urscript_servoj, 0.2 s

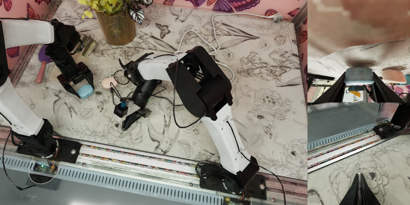R joints 53 134 90 -64 -53 -110, 114 68 15, -76 34 -56, 42 90 -3, 7. L joints -2 100 56 -62 18 -50, 220 246 27, -25 -31 -92, 78 -63 0, 57. Camera -102 -69 700, 43 7 -90, 17 -98 0
servoj([0.9175, 2.3329, 1.5627, -1.1227, -0.9199, -1.9265]) # right
rq_move(235) # right
servoj([-0.0292, 1.7367, 0.9824, -1.0898, 0.3124, -0.8791]) # left
rq_move(100) # left

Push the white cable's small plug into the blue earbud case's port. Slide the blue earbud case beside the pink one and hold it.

servoj([0.8966, 2.1553, 1.3887, -0.8725, -0.9410, -1.6417]) # right
rq_move(255) # right
servoj([-0.1099, 1.6037, 0.8847, -1.0148, 0.3816, -1.1792]) # left
rq_move(208) # left
